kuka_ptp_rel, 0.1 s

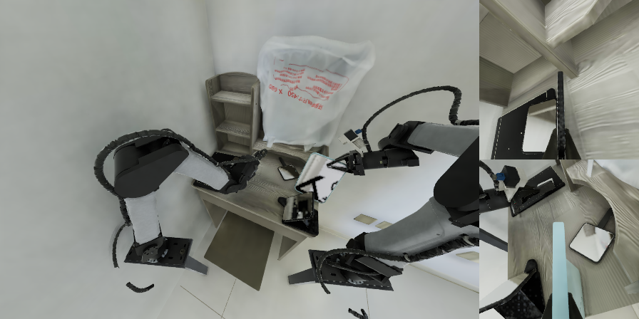R joints -26 94 69 -75 -56 -78, 290 -298 177, 28 79 -55, 78 -52 -35, 10. L joints -51 112 51 25 -41 15, 371 32 72, 89 -5 -44, -33 -74 -58, 5. Camera -75 4 564, 69 8 -72, 8 -100 -3

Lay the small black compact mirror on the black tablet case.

R: GRIP(0.0)
L: PTP_REL {A1 1.90, A2 -0.69, A3 -1.54, A4 1.55, A5 0.92, A6 0.47}
L: GRIP(0.0)
